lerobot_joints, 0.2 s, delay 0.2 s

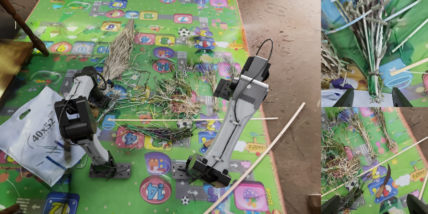R joints -28 75 101 -85 -1 0, 240 -323 339, 46 -23 -86, -45 -89 -1, 92. L joints 13 105 77 -61 0 43, 329 276 85, 2 1 -100, -51 -86 -2, 53. Camera -117 -45 915, 47 0 -88, 1 -100 0
{"right_j1.pos": -27.7, "right_j2.pos": 74.9, "right_j3.pos": 100.9, "right_j4.pos": -85.1, "right_j5.pos": -0.7, "right_j6.pos": -0.5, "right_grip.pos": 100, "left_j1.pos": 12.8, "left_j2.pos": 104.6, "left_j3.pos": 77.4, "left_j4.pos": -61.5, "left_j5.pos": -0.1, "left_j6.pos": 43.4, "left_grip.pos": 57}

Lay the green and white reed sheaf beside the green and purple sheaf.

{"right_j1.pos": -27.7, "right_j2.pos": 74.9, "right_j3.pos": 100.9, "right_j4.pos": -85.1, "right_j5.pos": -0.7, "right_j6.pos": -0.5, "right_grip.pos": 100, "left_j1.pos": 13.2, "left_j2.pos": 106.0, "left_j3.pos": 75.8, "left_j4.pos": -61.1, "left_j5.pos": -0.4, "left_j6.pos": 42.4, "left_grip.pos": 56}
